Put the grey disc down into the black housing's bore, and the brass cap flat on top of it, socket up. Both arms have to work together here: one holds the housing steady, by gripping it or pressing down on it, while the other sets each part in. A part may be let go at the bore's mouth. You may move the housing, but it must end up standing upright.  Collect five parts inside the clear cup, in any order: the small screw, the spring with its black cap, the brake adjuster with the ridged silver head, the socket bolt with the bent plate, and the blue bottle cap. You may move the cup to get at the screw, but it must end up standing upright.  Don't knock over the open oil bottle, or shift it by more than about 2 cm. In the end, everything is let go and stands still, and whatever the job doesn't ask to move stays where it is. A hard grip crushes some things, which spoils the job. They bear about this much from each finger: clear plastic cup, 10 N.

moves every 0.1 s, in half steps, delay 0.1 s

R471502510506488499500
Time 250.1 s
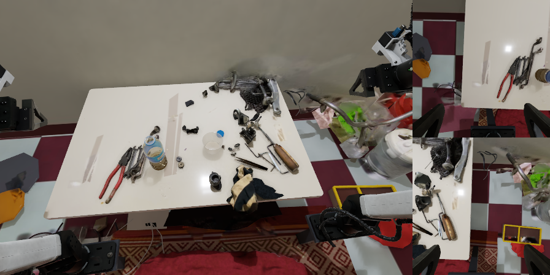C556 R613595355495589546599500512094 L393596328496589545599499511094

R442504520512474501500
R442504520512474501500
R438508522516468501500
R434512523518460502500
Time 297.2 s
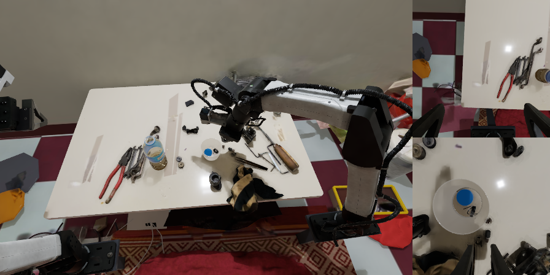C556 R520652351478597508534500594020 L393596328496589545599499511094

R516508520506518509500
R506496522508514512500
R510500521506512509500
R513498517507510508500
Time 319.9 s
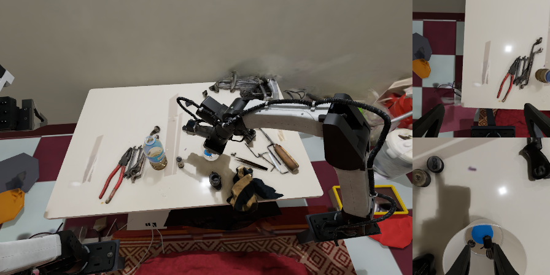C556 R506660348472595511536500593026 L393596328496589545599499511094

R544358503503514505500
R575398504503520505500
R592442508503524505500
R590486509500522500500
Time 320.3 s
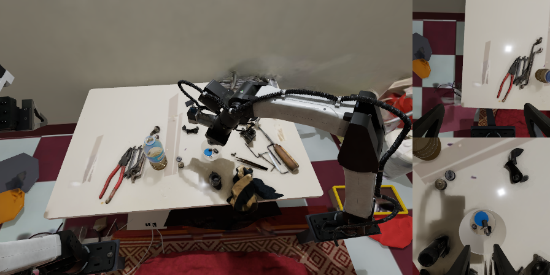C556 R509644347469594514540500592026 L393596328496589545599499511094

R580530507497520493500
R560550505499518494500
R557552500499518496500
R548534504502516500500
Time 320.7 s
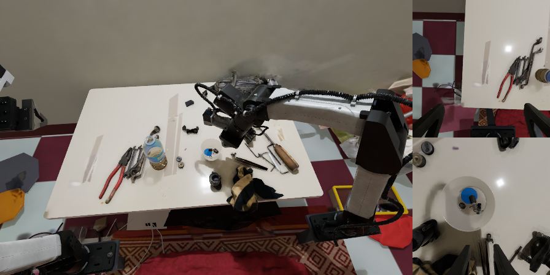C556 R521651346476596512548501588026 L393596328496589545599499511094

R534518511505514503500
R524510513507510506500
R518512510507508506500
R521512509505508503500
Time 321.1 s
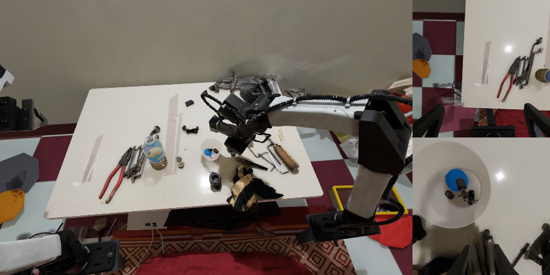C556 R525658346479597512552501585026 L393596328496589545599499511094

R519508508505508503500
R518504510503506503500
R519506508504506501500
R521508507502506500500
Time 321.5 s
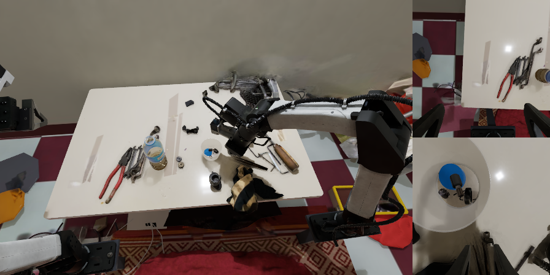C556 R526661346479597512554501584026 L393596328496589545599499511094

R522514505502506500500
R524514503
R522510505
R520504504
